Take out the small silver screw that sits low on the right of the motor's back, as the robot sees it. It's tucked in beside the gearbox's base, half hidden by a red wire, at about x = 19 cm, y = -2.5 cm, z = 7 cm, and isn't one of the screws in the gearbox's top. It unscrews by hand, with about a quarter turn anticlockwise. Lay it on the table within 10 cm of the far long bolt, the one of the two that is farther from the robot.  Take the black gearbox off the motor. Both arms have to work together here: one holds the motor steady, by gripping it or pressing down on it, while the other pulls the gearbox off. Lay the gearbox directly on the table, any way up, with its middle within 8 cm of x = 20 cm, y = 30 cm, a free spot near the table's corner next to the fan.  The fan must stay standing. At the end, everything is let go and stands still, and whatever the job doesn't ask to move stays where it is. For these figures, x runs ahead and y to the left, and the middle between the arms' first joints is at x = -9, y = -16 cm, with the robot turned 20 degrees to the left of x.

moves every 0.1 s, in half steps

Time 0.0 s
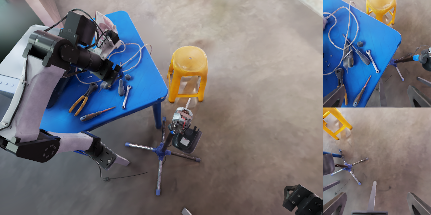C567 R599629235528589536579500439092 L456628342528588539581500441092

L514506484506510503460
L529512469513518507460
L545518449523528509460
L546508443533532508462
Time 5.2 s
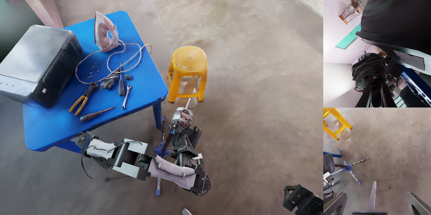C567 R599629235528589536579500439092 L527683293512529595434574486016

L494496503
L496498500
hold
hold
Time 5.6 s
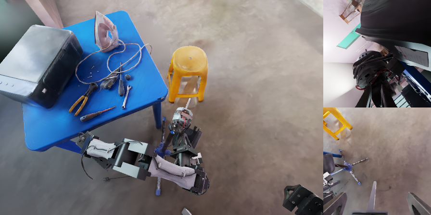C567 R599629235528589536579500439092 L526682293511527595433573487016

L500504498
L500504498
L500504498
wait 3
L499502512500498500500
L500504522500496500500
L501504524
L503504528500494500500
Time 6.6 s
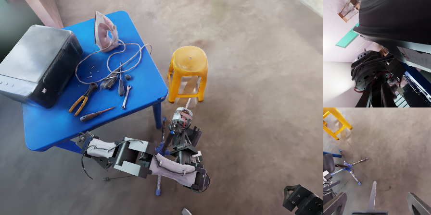C567 R599629235528589536579500439092 L526682296509527596433573485016

L505504524
L504504520502496500500
L506504517
L508504517
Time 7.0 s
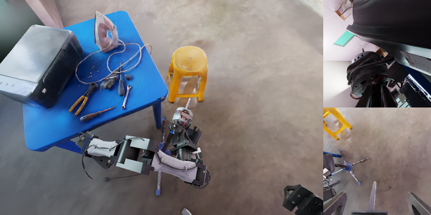C567 R599629235528589536579500439092 L526683299507527596433572484016

L508500517502498498500
L508500519
L506500517
L506500513
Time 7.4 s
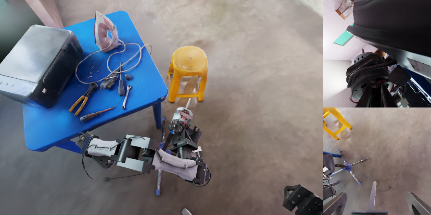C567 R599629235528589536579500439092 L526683300506527596434573484016

L503500512
L503500510
L503500510
L503500508
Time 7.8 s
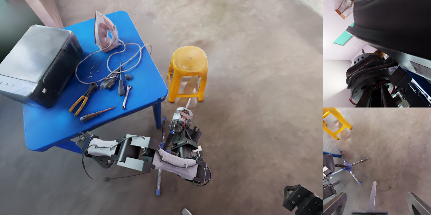C567 R599629235528589536579500439092 L527683300506527596434573484016

L503500508
L500498504
hold
hold
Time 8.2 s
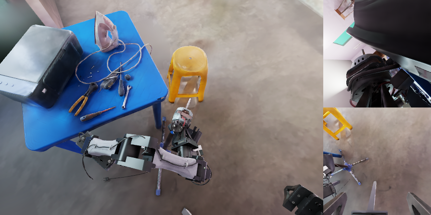C567 R599629235528589536579500439092 L527683301506527596434573484016

hold
L500498500500500500485
L500498500500500500485
L500498500500500500495
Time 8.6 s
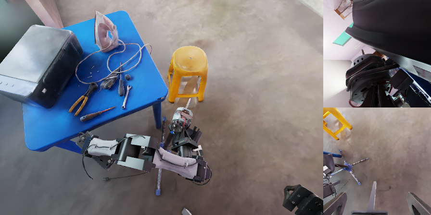C567 R599629235528589536579500439092 L527684301506527596434573484006

L500498500500500500495
L500498500500500500495
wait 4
L500498500501496490495
L500498500500494480495
L500498500499492470495
L500498500498490466495
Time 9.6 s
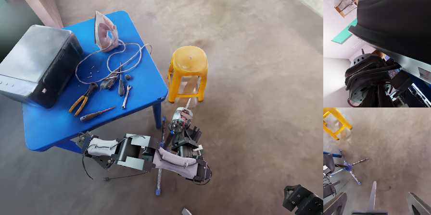C567 R599629235528589536579500439092 L527684301506527596439577482006

L500498500498488462495
L500498500497488458495
L500498500497486456495
L500498500497486452495
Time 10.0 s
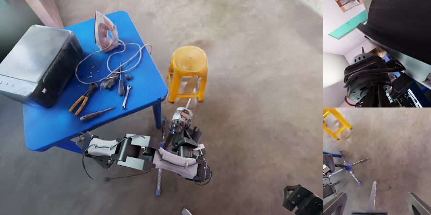C567 R599629235528589536579500439092 L527684301506527596450584480006

L500498500496486450495
L500498500494484450495
L500498500494484448495
L500498500494484448495
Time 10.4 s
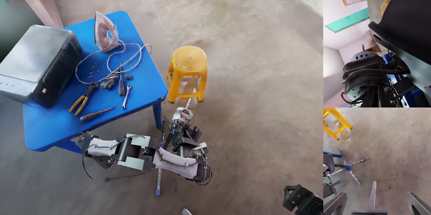C567 R599629235528589536579500439092 L527684301506527596464591477007

L500498500494484446495
L498498500494484446495
L498498500494482446495
L498498500494482446495
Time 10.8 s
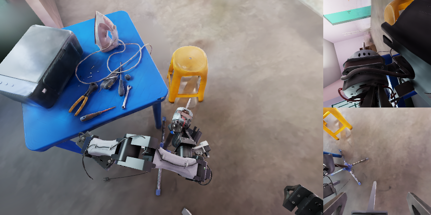C567 R599629235528589536579500439092 L527683301506526596481595475007

L498498500492482445495
L500498500492482445495
L500498500492482443495
L502500500491482441495
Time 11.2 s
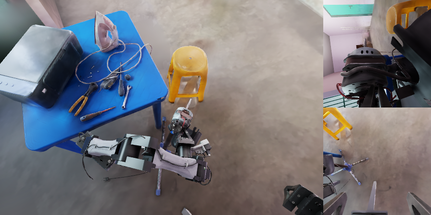C567 R599629235528589536579500439092 L527683301506526596496597474007

L502500500491482439495
L502500502491482437495
L504500500489482437495
L504500500489482437495
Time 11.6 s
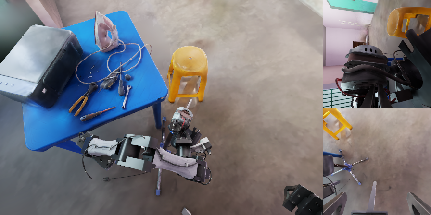C567 R599629235528589536579500439092 L526683301506526596512596474007

L504500502487482435495
L504502502487482433495
L504502500485482433495
L506502499482482432495
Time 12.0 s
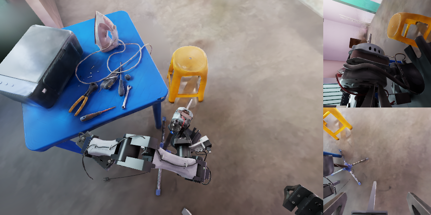C567 R599629235528589536579500439092 L526683301506526596527593474006

L506502501482482430495
L506502499482482430495
L506502499480480428495
L506502501480480428495
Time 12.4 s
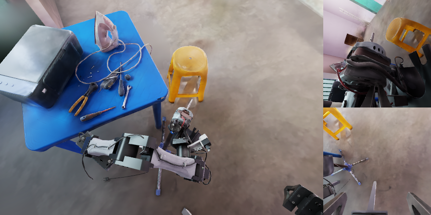C567 R599629235528589536579500439092 L526683301507526596542587473006

L506502501480480428495
L506504499478480428495
L506504499478480428495
L504504500478478430495
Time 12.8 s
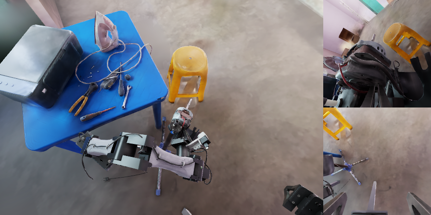C567 R599629235528589536579500439092 L527683301509527596559576473006

L504504500476478432495
L502502500477478434495
L500504500475480434495
L500504498477480434495
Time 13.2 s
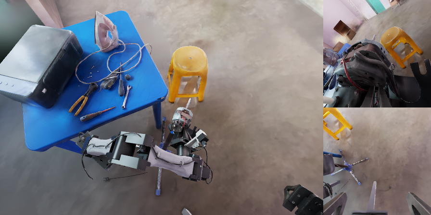C567 R599629235528589536579500439092 L527683301510528595573563474007

L500504498477480436495
L498502498475478438495
L498502496475478438495
L496502496475480440495
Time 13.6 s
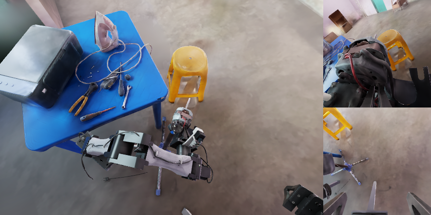C567 R599629235528589536579500439092 L527683301511531595586545476007

L496502496477480442495
L495502494478482448495
L495502494479482452495
L495502494479484452495
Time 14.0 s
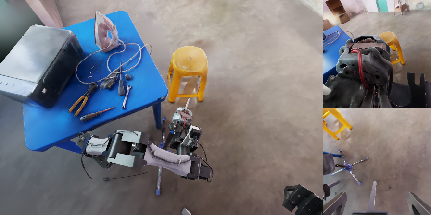C567 R599629235528589536579500439092 L527683301511532594594527479007

L495502494480486462495
L496502496483488470495
L498502496483490474495
L498502496483490476495
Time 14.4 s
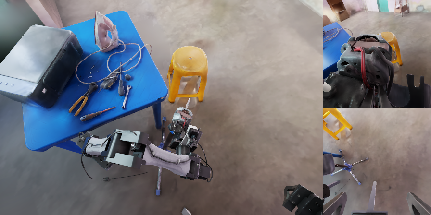C567 R599629235528589536579500439092 L527683301512533594595523480007

L498502496483490476495
L498502496483490476495
L498502496485492477495
L500502496488494483495
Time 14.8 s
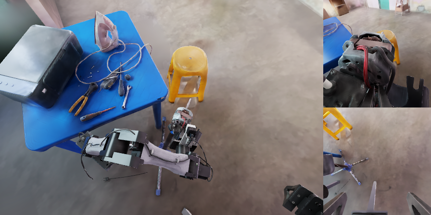C567 R599629235528589536579500439092 L527683301511537592597516482007

L500502498493496489495
L502502498497498492495
hold
hold
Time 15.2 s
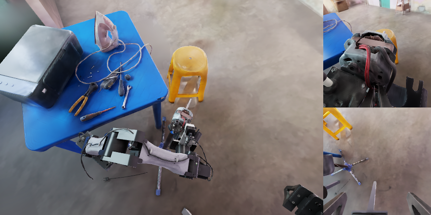C567 R599629235528589536579500439092 L526683301511538592598512483007

hold
hold
L502500500
L500498500
L500498500500500498514
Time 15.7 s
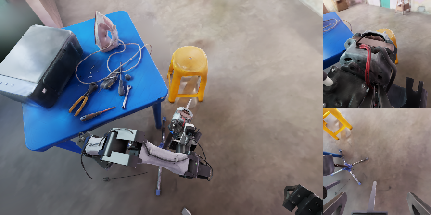C567 R599629235528589536579500439092 L526683301511538592598512483007

L500498500500500500506
hold
hold
hold
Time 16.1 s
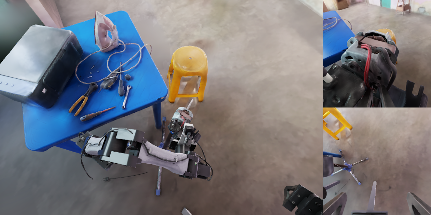C567 R599629235528589536579500439092 L526682301511538592598510484012

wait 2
L504500500504506516500
L504500500507510529500
L504500500509514541500
L504500500512518551500
L504500500514520557500
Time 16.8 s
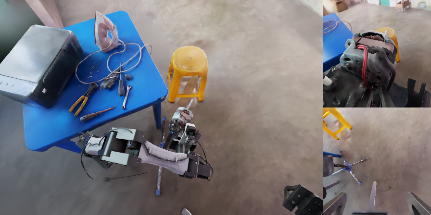C567 R599629235528589536579500439092 L526683301511540591597518481012

L504500500517522563500
L504500500520522568500
L502502500522524572500
L500502500522524574500
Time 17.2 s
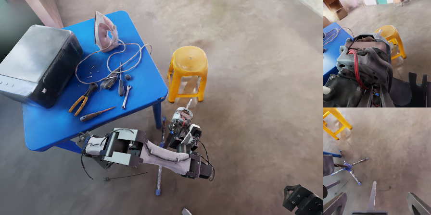C567 R599629235528589536579500439092 L527683301509539591590536475012

L498502500522524574500
L500500500523526576500
L498500500525526576500
L498498498523522564500
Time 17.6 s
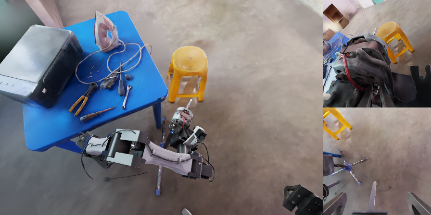C567 R599629235528589536579500439092 L526683301508539592579554471012

L500498500522518550500
L500496500519514540500
L500496498518514534500
L500496498518514532500
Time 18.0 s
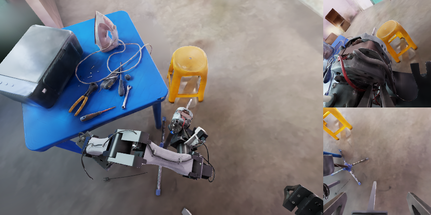C567 R599629235528589536579500439092 L526683301507538592574560470012

L500496498518512532500
L500494498515512528500
L498494498512508521500
L498492500507506511500
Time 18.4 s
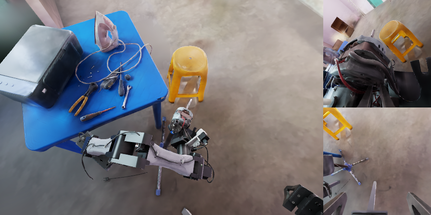C567 R599629235528589536579500439092 L526684301507534594566569470012

L498492500505504508500
L498492500
L498494500
L498494502
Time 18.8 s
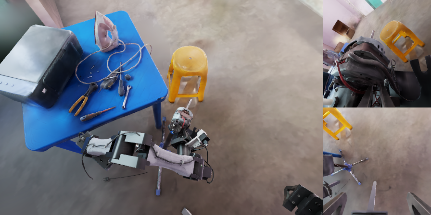C567 R599629235528589536579500439092 L527683301507533594564571470012

L498494502
L498496500
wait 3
L496498500
L494498499
L494498499
L494498499
L494498501
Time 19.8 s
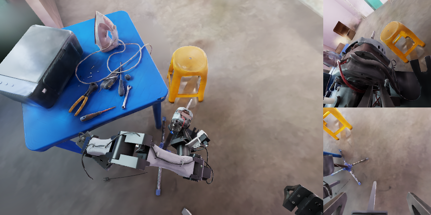C567 R599629235528589536579500439092 L526683301508532594563572470012

L494498501
L494498501500498498488
L494498501500498498488
L496500500498498496495
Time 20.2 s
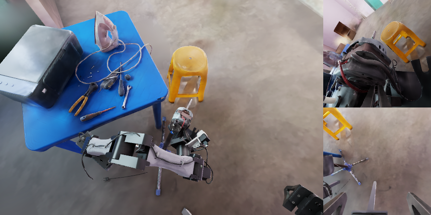C567 R599629235528589536579500439092 L526683301507532595563572471006

L496500500498498498495
L498500498498498498495
hold
hold
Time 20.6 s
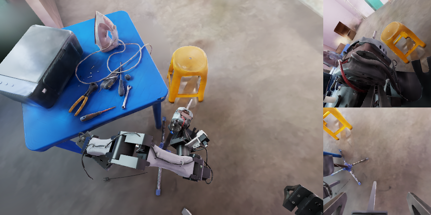C567 R599629235528589536579500439092 L526683301508531595564572471006

hold
hold
L498500500497496490495
L498500500496494482495
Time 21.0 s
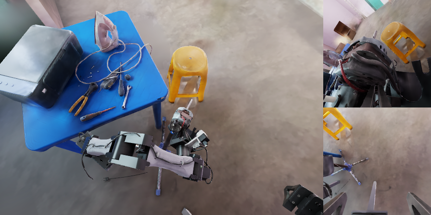C567 R599629235528589536579500439092 L526683301508531595565570471006

L498500500493492475495
L498500498493492471495
L500500498490492467495
L500500500490490467495
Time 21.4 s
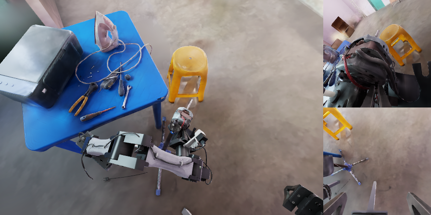C567 R599629235528589536579500439092 L526683300508532594573562472006

L500500500490490465495
L502502504490488463495
L502502504490488463495
L502500504490488463495
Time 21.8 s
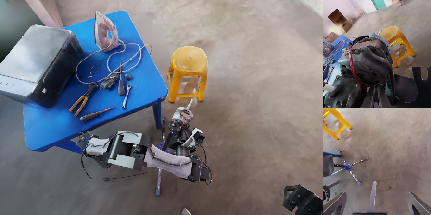C567 R599629235528589536579500439092 L525683300509533594583550474006

L502502504490488463495
L502500504490488463495
L502500504488488463495
L502500502488488463495
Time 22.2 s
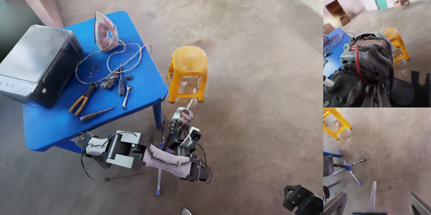C567 R599629235528589536579500439092 L525683300510535593590536477006

L502500502488488463495
L502500502490488463495
L502500502490488465495
L500500502490488465495
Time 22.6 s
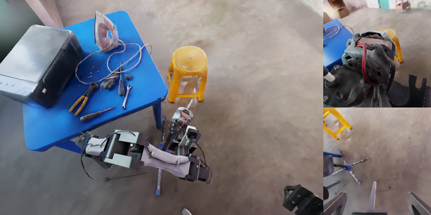C567 R599629235528589536579500439092 L525683300510536593596521481006

L502500502491492473495
L502500502492494481495
L502500504495498489495
L502500504495498492495
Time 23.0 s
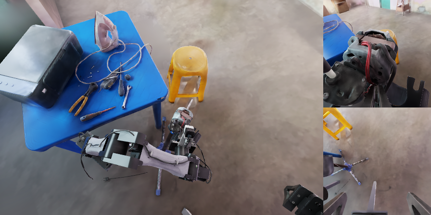C567 R599629235528589536579500439092 L525683299511537592598513483006

L502500504495498494495
hold
hold
L502500504
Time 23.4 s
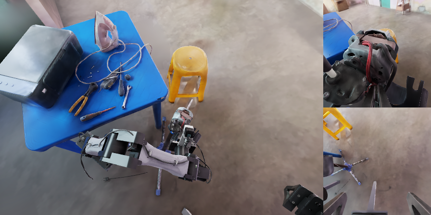C567 R599629235528589536579500439092 L525683299511538592598512483006

L502500504
L502500504
L502500504
L502500504
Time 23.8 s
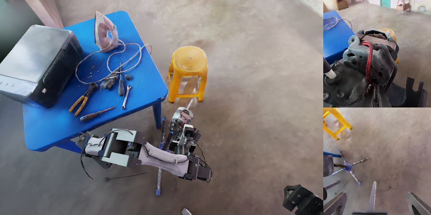C567 R599629235528589536579500439092 L525683300511539592598511484006

hold
hold
hold
L498494478498510500495
L495486456496518500495
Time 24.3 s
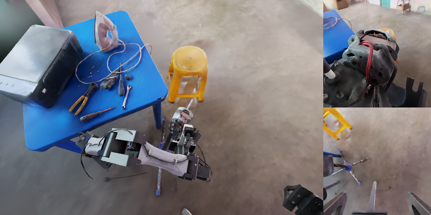C567 R599629235528589536579500439092 L525682299512539591598510483006

L489474433490532501495
L485464417486542504495
L494472428488536501495
L490464445480530502495
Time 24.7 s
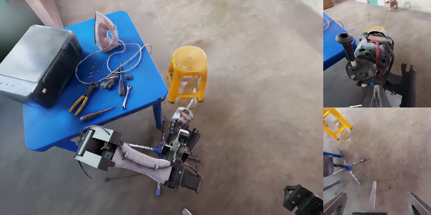C567 R599629235528589536579500439092 L520675291526544586594510467006

L477462458472526505495
L446446486463526510495
L432426504457524511495
L438438521459522511495
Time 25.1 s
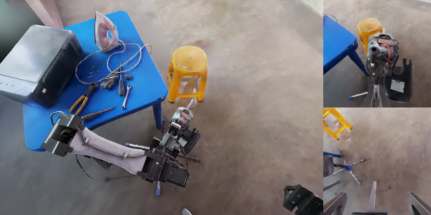C567 R599629235528589536579500439092 L510663292534557575590503457006

L447460532463518514495
L449488534468518522495
L469506513478518521495
L476510519484512516495
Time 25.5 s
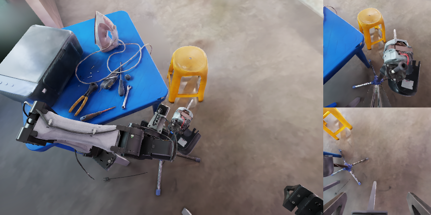C567 R599629235528589536579500439092 L501657300532568565589501455006

L477510533487504511495
L472506551489496507495
L482502536490498503495
L488504538492498501495
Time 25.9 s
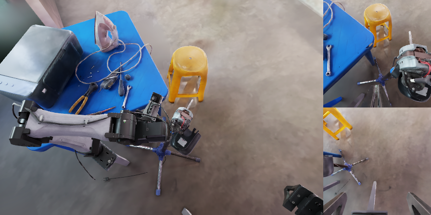C567 R599629235528589536579500439092 L495656310526572564592503460006

L491510543492498501495
L485514562490494501495
L499508544492498497495
L509502543493500491495
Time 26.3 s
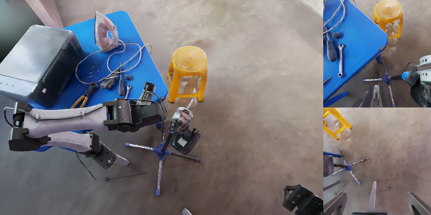C567 R599629235528589536579500439092 L487658320517575564594507468006

L511504549493500491495
L505504566493496489495
L514500551495498489495
L515500549497500488495
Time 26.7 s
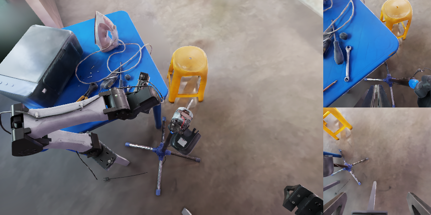C567 R599629235528589536579500439092 L482660330511577562597506475006

L514502555497500488495
L504504572497496488495
L512504555497500488495
L514508555497502490495
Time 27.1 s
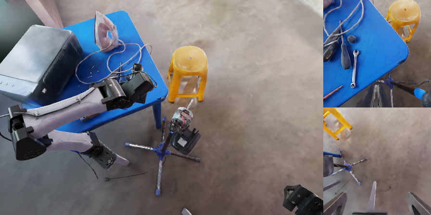C567 R599629235528589536579500439092 L476660339507579562598505483006

L511512559497500490495
L500516574495496491495
L513514561497500492495
L513514561499500490495
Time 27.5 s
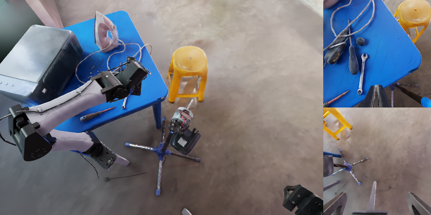C567 R599629235528589536579500439092 L469662348502581559599505490006

L509510565503498490495
L497510581503492488495
L508508568505496489495
L508508568505498489495
